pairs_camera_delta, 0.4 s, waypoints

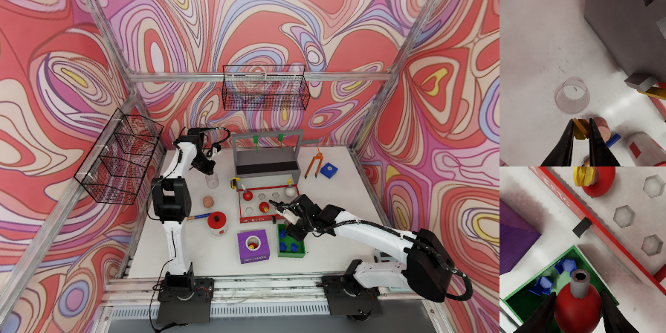R 174 256 841, -28 40 87, 65 -59 48, 50. L -191 24 972, 19 46 87, 81 42 -40, 18. Camera 891, -1 -64 -77

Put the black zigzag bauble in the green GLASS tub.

R: position x=+10 y=+18 z=+5 rotation rx=-2.7 ry=+2.3 rz=-0.9 grip=-2 | L: position x=-7 y=-2 z=+11 rotation rx=-0.1 ry=-1.6 rz=+1.0 grip=-2
